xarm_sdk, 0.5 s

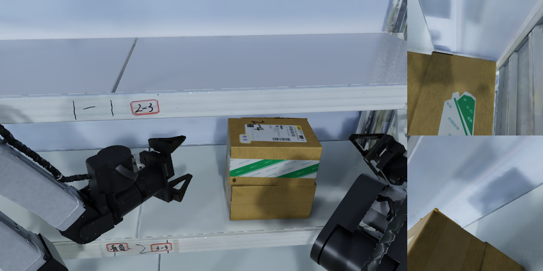R 225 -343 182, 93 37 -6, 21 -64 -74, 93. L 227 55 174, 73 -69 -1, 13 12 98, 93. Camera -346 50 573, 86 -6 -51, -7 -100 0
right.set_servo_cartesian([225.2, -343.3, 181.7, -95.0, -42.0, -64.8])
right.set_gripper_position(847)
left.set_servo_cartesian([226.6, 55.0, 173.8, 90.5, 10.1, 46.7])
left.set_gripper_position(845)

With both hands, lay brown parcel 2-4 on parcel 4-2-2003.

finish()
